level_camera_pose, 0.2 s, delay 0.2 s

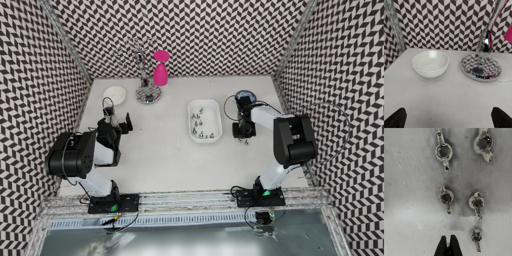R 245 852 484, 0 99 12, 100 0 -1, 6. L -341 769 543, -10 19 98, 99 -3 11, 91. Camera 891, 1 85 53, 100 -1 0
R561713371500599512600500499006 L415692386490519598599497511091

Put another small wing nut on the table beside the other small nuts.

R562716370500600509600500499021
